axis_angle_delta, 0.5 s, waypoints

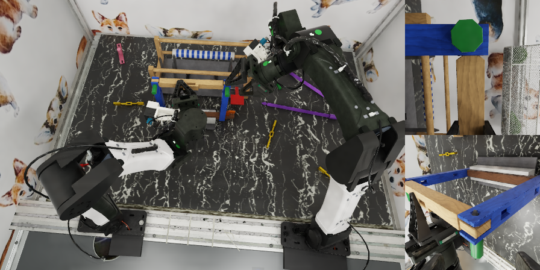R 368 -31 233, -4 70 -71, 1 -71 -71, 61. L 373 126 212, 95 31 -3, 3 0 100, 20. Camera -33 35 801, 40 3 -92, 8 -100 1

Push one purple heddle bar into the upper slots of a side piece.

right position: 5.6 -14.2 -4.0; rotation: -0.50 -0.70 0.51 36.2; gripper: 4.3
left position: 0.0 0.0 0.0; rotation: 0.08 0.56 0.82 0.1; gripper: 0.0
